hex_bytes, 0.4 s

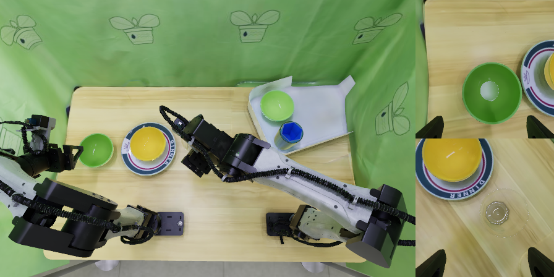R -36 660 183, -39 87 31, 59 -2 81, 80. L -416 672 189, 17 81 57, 98 -12 -12, 80. Camera 830, -1 95 31, 100 1 0

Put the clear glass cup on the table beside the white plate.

done
